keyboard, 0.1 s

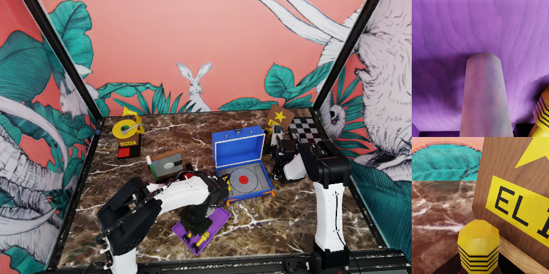R 291 788 641, -5 22 98, 100 -1 5, 11. L -60 796 217, -22 94 -26, 74 -1 -67, 27. Camera 827, -1 78 63, 100 1 0

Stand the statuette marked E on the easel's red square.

R> f1 x11 L> f1 s1 x1
